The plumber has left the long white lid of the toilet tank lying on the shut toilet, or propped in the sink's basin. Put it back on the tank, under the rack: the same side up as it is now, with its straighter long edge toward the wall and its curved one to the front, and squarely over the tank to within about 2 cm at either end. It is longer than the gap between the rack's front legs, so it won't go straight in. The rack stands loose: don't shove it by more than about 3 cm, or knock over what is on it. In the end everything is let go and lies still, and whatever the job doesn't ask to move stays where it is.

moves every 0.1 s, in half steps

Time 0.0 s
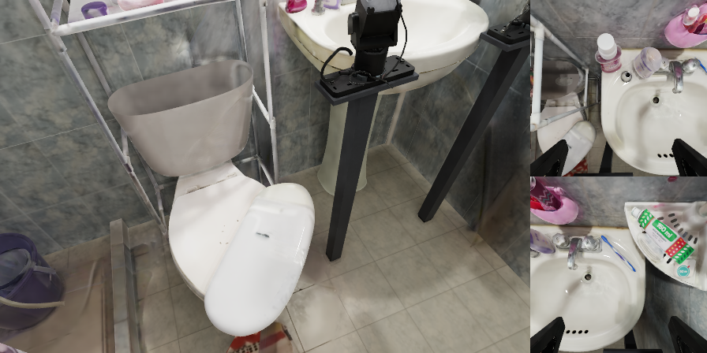C549 R616528509482588545593500538095 L536530476482588544593501536095

L497506489501498498500
L494510480502496497500
L487524452505490492500
L481528429510484487500
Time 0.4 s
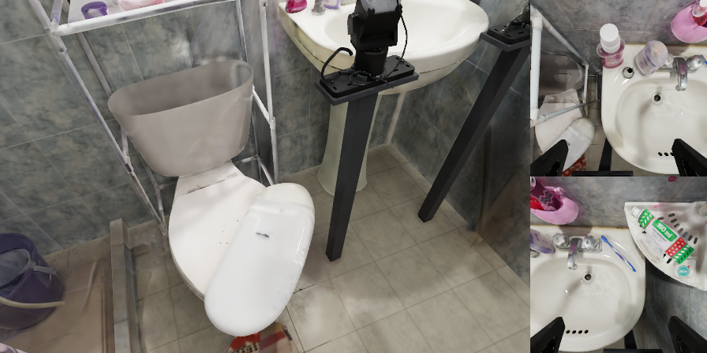C549 R616528509482588545593500538095 L535535472483589543592499539095

L475544400518478483500
L473554384522474480500
L477562389522474480500
L485562403521476482500
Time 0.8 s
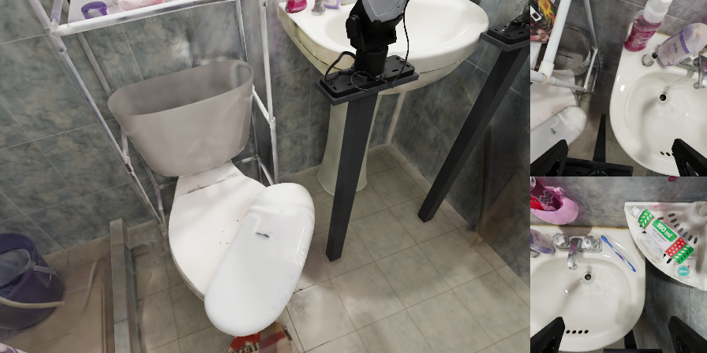C549 R616528509482588545593500538095 L529544453481587545583489555095

L491558428519482484500
L495558440518486486500
L495552455517488487500
L496552462516492489500
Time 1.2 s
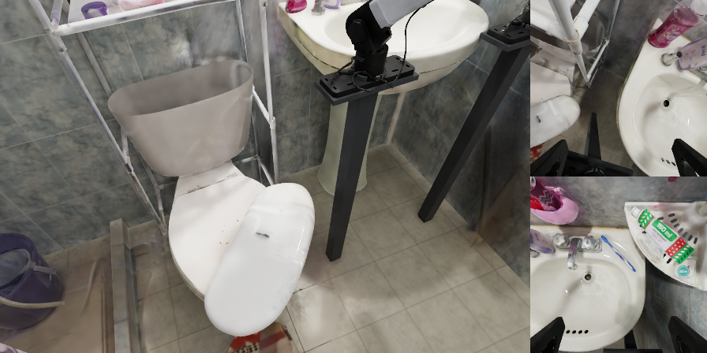C549 R616528509482588545593500538095 L525554439479585548569479569095

L491550469515492491500
L489550469515492491500
L486552470515492491500
L481554469517492492500
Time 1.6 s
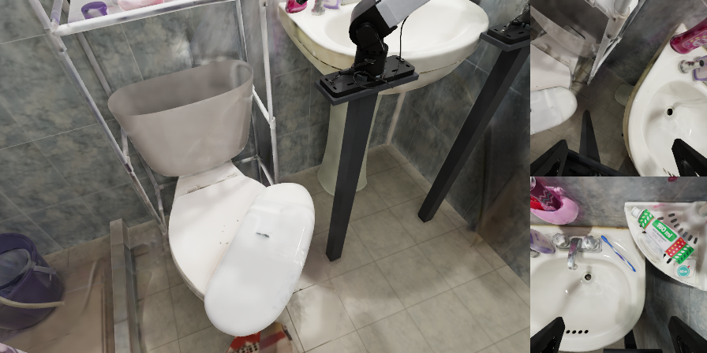C549 R616528509482588545593500538095 L520565430476584548554470579095

L476560466518490490500
L471564463521490489500
L462568451522486490500
L458572443526484493500
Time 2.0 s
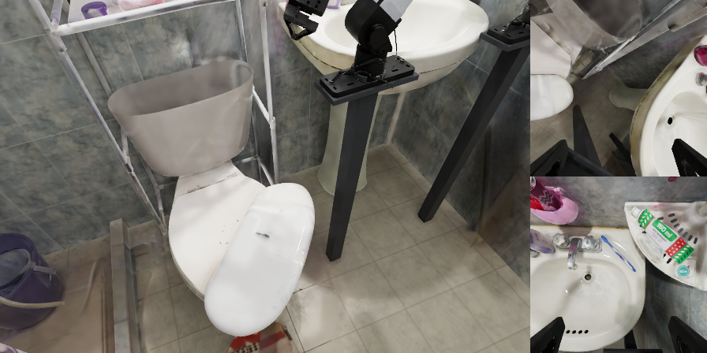C549 R616528509482588545593500538095 L514578420478583550536459584095

L455576432526480495500
L456580428526480500500
L458578424524478503500
L460576424522478507500
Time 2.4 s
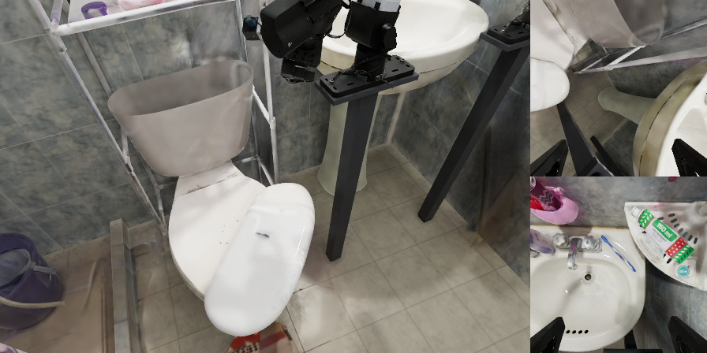C549 R616528509482588545593500538095 L510591409478579557518446582095

L466576422519476507500
L470578423519474507500
L477580420518472509500
L479582416518470509500
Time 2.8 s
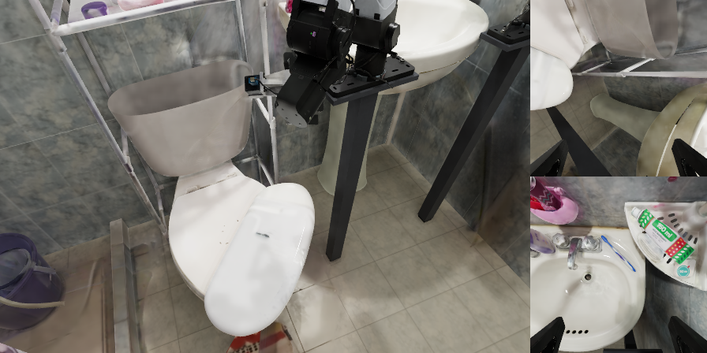C549 R616528509482588545593500538095 L508609394470573562499435576095

L487588414515468510500
L496594420516468508500
L505600423518464509500
L513606426519462507500
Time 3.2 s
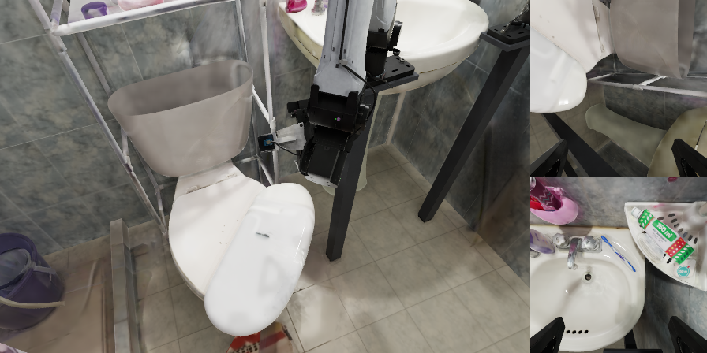C549 R616528509482588545593500538095 L509627381458568560484429569095

L521612428521460508500
L525616430521458508500
L525622433524456508500
L526626439524454508500
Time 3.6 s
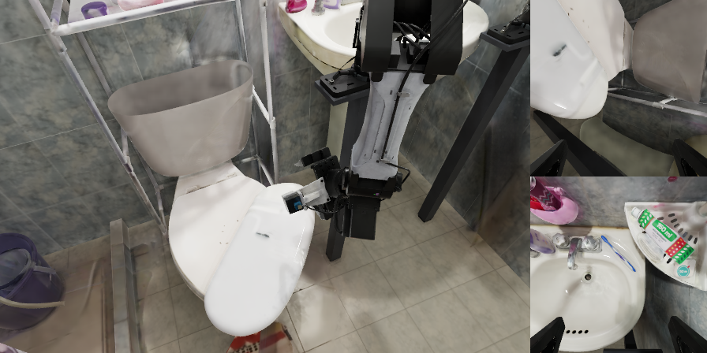C549 R616528509482588545593500538095 L514649367444563554470424558095

L526630443526452507500
L526630448530450509500
L516626456532448508500
L508616465534448509500
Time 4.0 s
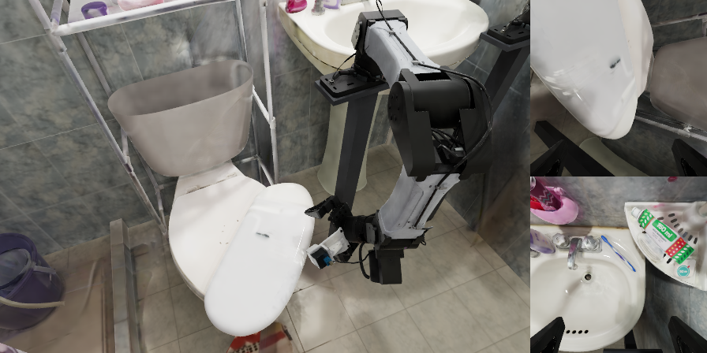C549 R616528509482588545593500538095 L520676354431560541459421545095

L494594482538454512500
L486580492538458512500
L480552506536466513500
L477530514535470512500
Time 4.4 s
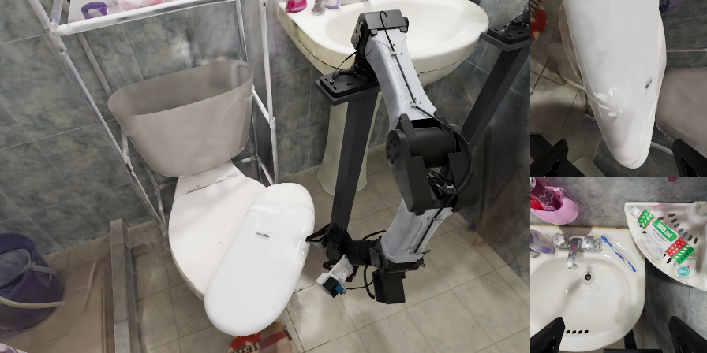C549 R616528509482588545593500538095 L520693349423556531454418533095

L478508520532478513500
L481498519529482511500
L485488521524486510500
L487484525522490509500
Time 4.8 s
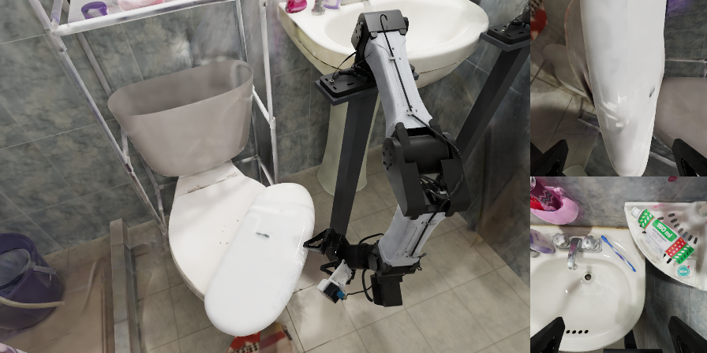C549 R616528509482588545593500538095 L519696348420553529453416527095

L488482528522492509500
L489484529521494508500
L491484530521494508500
L491484530521494508500
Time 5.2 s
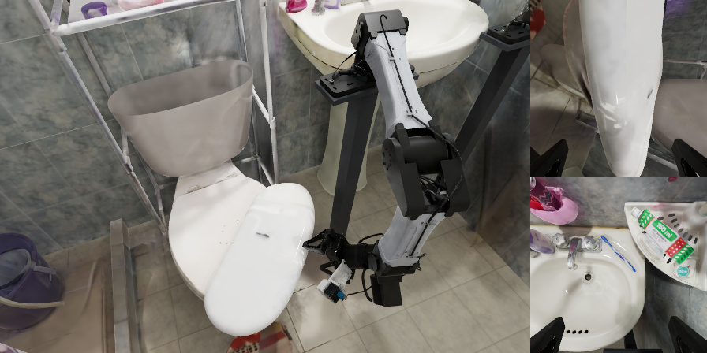C549 R616528509482588545593500538095 L518696349419552529454415525095

L492484528519494507500
L495486520514496504500
L496490510508498503500
L500494504
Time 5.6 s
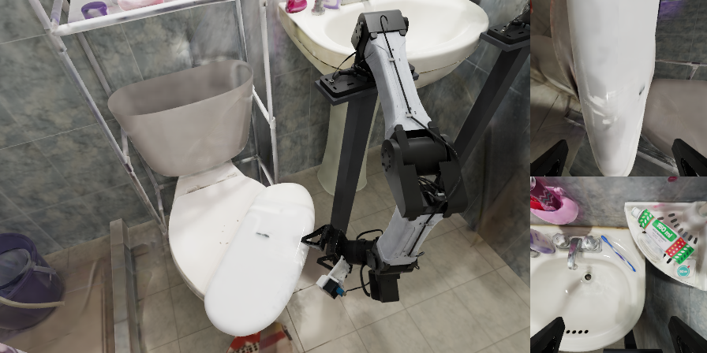C549 R616528509482588545593500538095 L517694352418548531456412518095

hold
hold
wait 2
L497506498
L491510499
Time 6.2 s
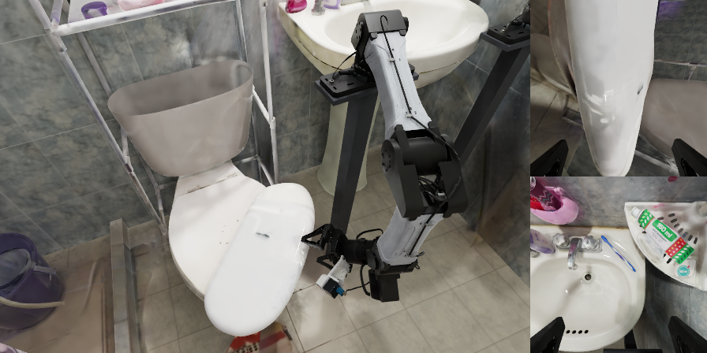C549 R616528509482588545593500538095 L517694352417547531456412517095

L479524503
L468536506
L453546511497502498500
L445548513
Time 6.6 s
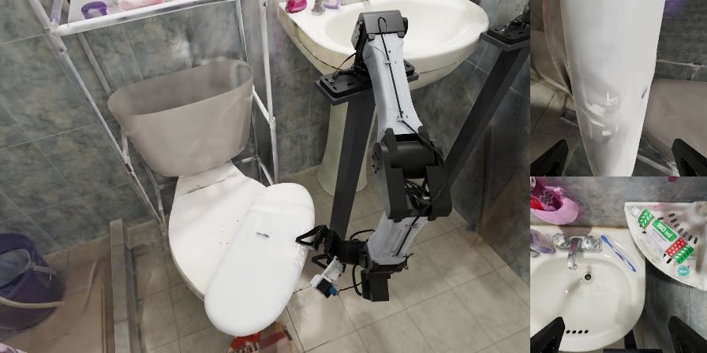C549 R616528509482588545593500538095 L513698355418547533456412516095

L445546508
L448542500493498500500
L458534492492498502500
L467526489490498501500
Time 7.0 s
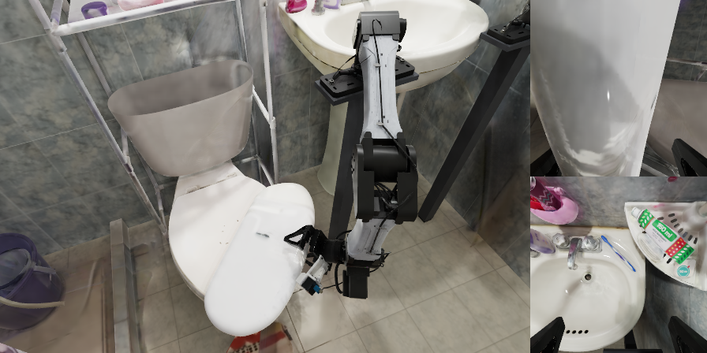C549 R616528509482588545593500538095 L506703358419547534455412515095

L477502483492496505477
L485480486494496510477
L492468486496498514466
L498462477496500518478
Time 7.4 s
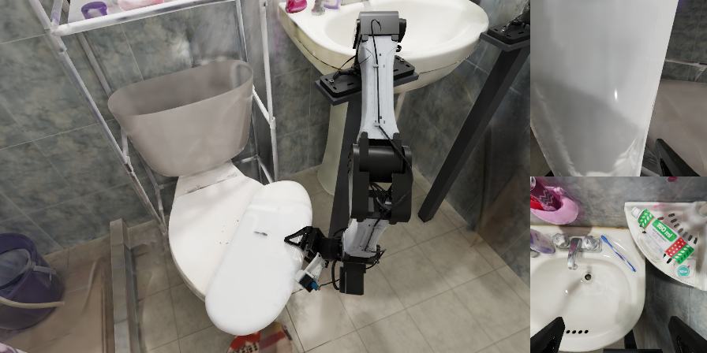C549 R616528509482588545593500538095 L505702360417545534457411513057

L496456469496500521462
L495452466497500524474
L496458481499500521460
L500472488496504514460
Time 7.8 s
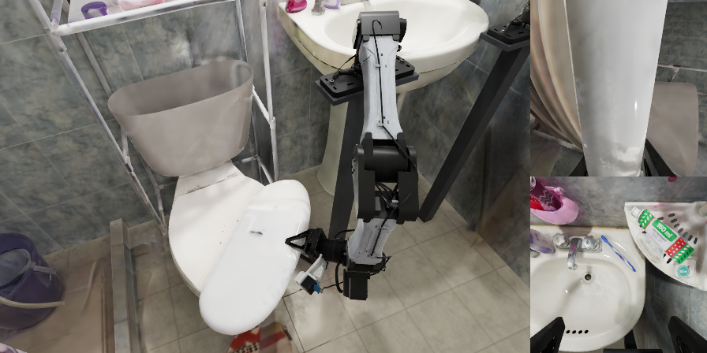C549 R616528509482588545593500538095 L503695356412533533468406510038

L503490495493506507463
L502496501495504504463
L500490507496504502464
L500480507
